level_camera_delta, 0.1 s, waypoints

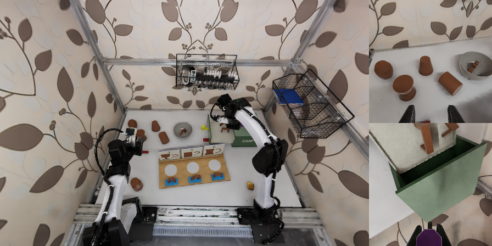R 292 679 544, 43 84 32, 25 -45 86, 16. L -248 686 452, 22 34 92, 97 0 -23, 35. Camera 898, -1 77 63, 100 1 0

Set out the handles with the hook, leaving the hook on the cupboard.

R542504523494497478484 L499500500500499500501
